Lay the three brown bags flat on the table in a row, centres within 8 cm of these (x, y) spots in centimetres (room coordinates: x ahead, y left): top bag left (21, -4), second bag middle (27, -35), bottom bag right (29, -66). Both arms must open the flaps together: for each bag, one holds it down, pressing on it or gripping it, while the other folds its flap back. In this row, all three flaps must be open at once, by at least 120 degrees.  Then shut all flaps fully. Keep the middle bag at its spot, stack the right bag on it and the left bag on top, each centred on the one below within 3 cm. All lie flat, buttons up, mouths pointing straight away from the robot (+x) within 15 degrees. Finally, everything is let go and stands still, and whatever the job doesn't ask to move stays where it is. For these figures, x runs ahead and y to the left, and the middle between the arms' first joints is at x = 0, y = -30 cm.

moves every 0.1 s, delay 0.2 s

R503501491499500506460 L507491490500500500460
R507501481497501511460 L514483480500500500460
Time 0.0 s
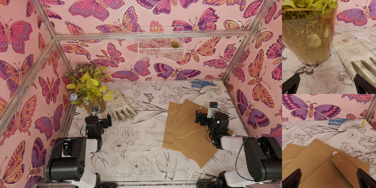C551 R592699377502539592600502498095 L433701375489539591599502511095

R509501474496501515474 L519475472501500500470
R507499473497500517494 L528480479499503501460
R504502473496499519500 L534496487495505501460
R502506472494499520500 L539511493490507502466
R498506478495498516500 L529509497492505502484
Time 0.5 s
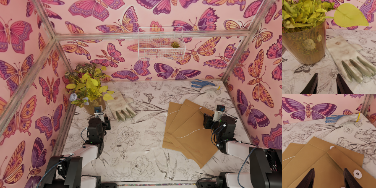C551 R597699370500541591599514494050 L441694369493537593600503507025

R497505478495498516500 L529501501495505502500
R499507476495497517500 L532498503495506502500
R502506472494498518500 L541498503495508502500
R499505478496498515500 L531498503496505501500
R495505478495497516500 L530499502496505502500
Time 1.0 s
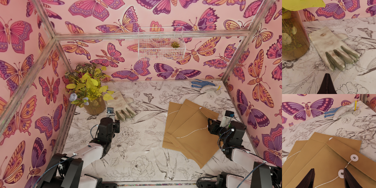C551 R600699361494544590594532490050 L457697367503546589600506493000

R496507476494497517500 L532501501495506502500
R500506472494497519500 L542499502495508502500
R497505477496497516500 L533497503496506501500
R493507476495495517500 L532498502496506502500
R492508475495495518500 L533499502495506502500
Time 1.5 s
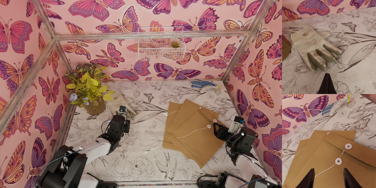C551 R605699353490545589587547486050 L472699367512553584598509480000

R496506472495496519500 L542500501494509502500
R494504478496495515500 L534499501496507501500
R492502478497494515500 L533500501496507502500
R493499477498494516500 L536501500495508502500
R498496475498495517500 L545500501494510502500
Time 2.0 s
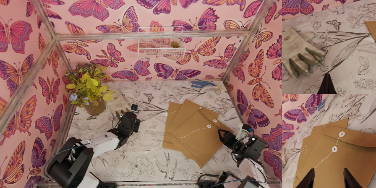C551 R607702343483548586576562480050 L486699367520558579595510469000

R495494481500494513500 L536498500495508501500
R491495483500493514500 L535499499495508501500
R490498483500493516500 L537502498494509501500
R494497481500495517500 L545503499493511502500
R494494486502495513500 L538501498494509501500
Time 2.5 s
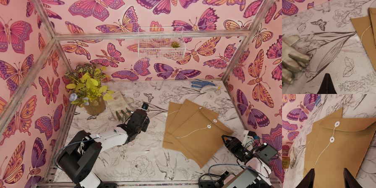C551 R610703335475549584563574476050 L500700368526563573590511458000

R490495488502495514500 L537501497494509502500
R490495490502495514500 L538502496494510502500
R493497489501497517500 L545503497493511502500
R494495492502498514500 L536503496494510502500
R493495493502498514500 L536503496494510503500
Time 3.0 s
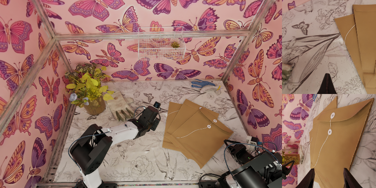C551 R611706329466547581550582473050 L515701368533569565584510447000

R493495494502499515500 L538504496493511503500
R495498494501500518500 L546504496493513503500
R495496496502500515500 L536503494494511503500
R494496497502500512500 L535504492493511504500
R495496498502500510500 L537505493493511504500
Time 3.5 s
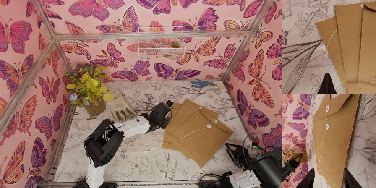C551 R611709326458544580535589470050 L531702369539573556577507437000

R495498498502501510500 L545505495492513504500
R496497499502500509500 L534506493493511503500
R496498499502500507500 L533511491492512504500
R496500499502500505500 L533514490491514505500
R496501499502501505500 L537514492492514505500
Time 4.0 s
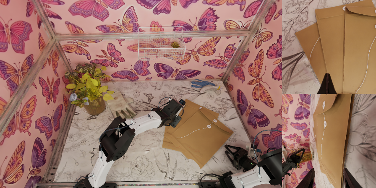C551 R610711325455541579528591469050 L547702369543578546569504428000

R495504499502501504500 L535518490493512504500
R494507499502500504500 L530521488494509504500
R494504500502500504500 L525523489495506503500
R495501500502500504500 L523523491497504503500
R495497500502501503500 L519522493498503502500
